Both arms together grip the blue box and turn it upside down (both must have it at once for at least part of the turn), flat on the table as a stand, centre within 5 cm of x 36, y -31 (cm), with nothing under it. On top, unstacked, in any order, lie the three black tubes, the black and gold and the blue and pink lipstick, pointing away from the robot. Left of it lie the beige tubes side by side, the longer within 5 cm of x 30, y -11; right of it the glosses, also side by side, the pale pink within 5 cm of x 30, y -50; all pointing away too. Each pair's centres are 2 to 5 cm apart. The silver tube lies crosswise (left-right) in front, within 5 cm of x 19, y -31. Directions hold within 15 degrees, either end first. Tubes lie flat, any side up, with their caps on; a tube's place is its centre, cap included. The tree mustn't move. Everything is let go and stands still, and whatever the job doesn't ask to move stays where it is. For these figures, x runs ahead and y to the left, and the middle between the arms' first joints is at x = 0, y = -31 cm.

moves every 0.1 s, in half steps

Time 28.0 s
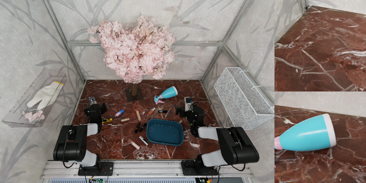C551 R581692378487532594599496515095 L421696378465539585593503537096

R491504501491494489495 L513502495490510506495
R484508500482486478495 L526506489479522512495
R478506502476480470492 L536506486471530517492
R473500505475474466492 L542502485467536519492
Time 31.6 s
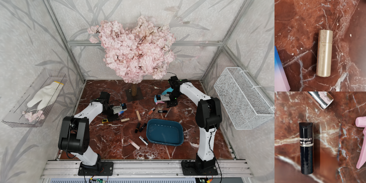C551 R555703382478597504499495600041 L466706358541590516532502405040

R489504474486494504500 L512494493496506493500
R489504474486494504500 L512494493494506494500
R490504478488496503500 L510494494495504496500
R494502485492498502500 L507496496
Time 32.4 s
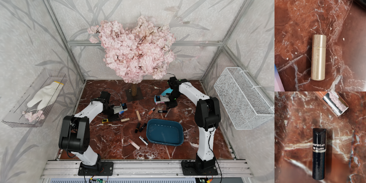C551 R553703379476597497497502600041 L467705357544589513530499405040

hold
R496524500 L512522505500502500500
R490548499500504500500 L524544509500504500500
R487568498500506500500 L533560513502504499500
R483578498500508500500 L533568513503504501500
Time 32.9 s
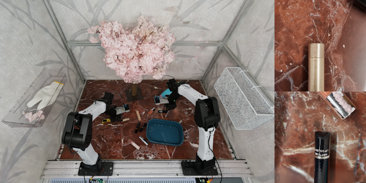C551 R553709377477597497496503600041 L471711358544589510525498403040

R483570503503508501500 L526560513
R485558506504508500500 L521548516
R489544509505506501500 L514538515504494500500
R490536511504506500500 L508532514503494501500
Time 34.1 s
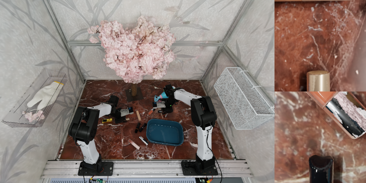C551 R549721378476597499499501600032 L477720360545588511524499403031

R503504501499502498492 L492510498499496503492
R502500503500500500492 L494506501499496503492
R502498503502500499492 L495504503499498503492
R502496503502500499492 L496504500499498503492
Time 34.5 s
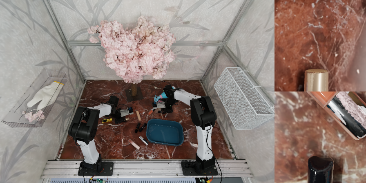C551 R549722377476597498500502600021 L477721360545589511526499403021

R502496503502500499492 L497502499499500503492
R502496503502500499492 L497502499501500502492
R502496503502500499495 L497502499501500502495
R502496503502500499495 L497502499501500502495
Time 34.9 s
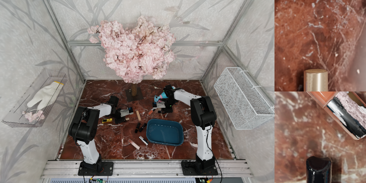C551 R549722377476597498500502600019 L477721360545589511526499403020

R501474502502500499506 L497480499501500502506
R502452503 L497458499
R501430502 L497436499
R501414502 L499414503
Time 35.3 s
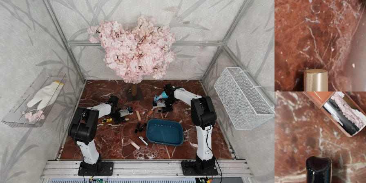C551 R549718378477597498500502600019 L476719359542590510526498404020

R501428497 L504422507
R501446495 L505442504
R503464494 L503466498
R501474495 L503476498
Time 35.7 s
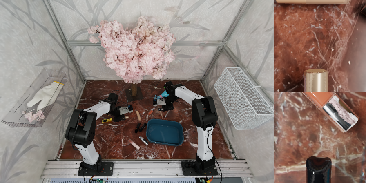C551 R550714378477597497500503600019 L476714360542590510526499404020

R501474497 L506474503
R500474500 L506472506
R499474503 L507474508504502495500
R499478503 L507476508504502495500
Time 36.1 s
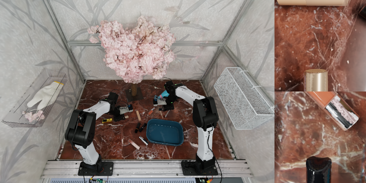C551 R550711378477597498500502600019 L476712360542590511526499404020

R499488503 L506486503
L504496500
L503500498
R500504500
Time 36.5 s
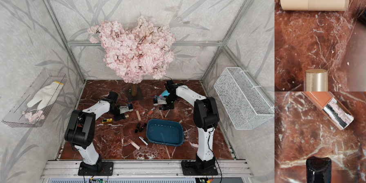C551 R550710378476597499500501600019 L476710360543589511526500403020

hold
hold
hold
hold
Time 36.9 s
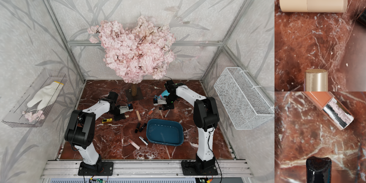C551 R550710378476597499500501600019 L476710360544589511526499403020

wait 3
R524502516 L490502494498484504500
R544500532500498500500 L481500488493468509500
R560498543 L471500482493454511500
R576508546496494500500 L463502480492446514500
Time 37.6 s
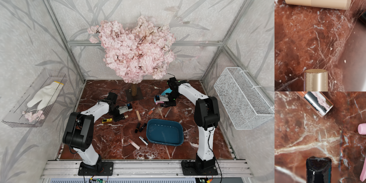C551 R555706384476597503501497600019 L474709358541590514537497407020

R572530536492490498500 L461506481493442516500
R565546527490488499500 L460508484493438516500
R541566511490488499500 L460508484495436515500
R525578499491490501500 L459506485498436513500
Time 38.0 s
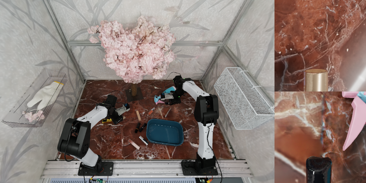C551 R564710390477597501500499600019 L471709355533592519557496418020

R511576496494492501500 L458506488500436512500
R504574495494492501500 L456506489502434511500
R502558496497494502500 L457506490505434509500
R502544496 L457506490507434508500
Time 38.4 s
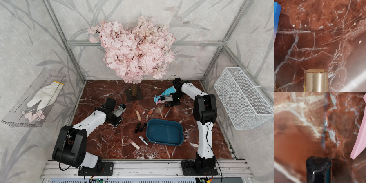C551 R565717390477597500497500600019 L465709351523594527579498439020

R503532494497496502514 L457506490509434507500
R503526494497498502510 L459506494510434506500
R502526492494498501506 L459512494512434505500
R504526491494498501500 L460516496513434502500
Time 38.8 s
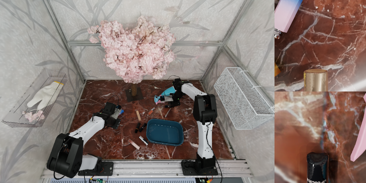C551 R565718390477597500497499600030 L462710348514593533593499462020

R503500489494500501500 L462522499514434501500
R502478492494502501500 L468522505516440500500
R500462493495504503500 L473516509517448502500
R498456497495516503500 L478520513517458502500
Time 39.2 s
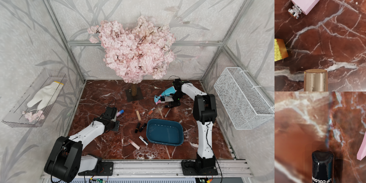C551 R565718389477597498497502600030 L459714345507592538599499485020

R496458498495526503500 L480522517515466503500
R495460496493532504500 L480526514514470504500
R495460499496528505500 L482522513512476505500
R492458502499526505500 L485522511510482506500
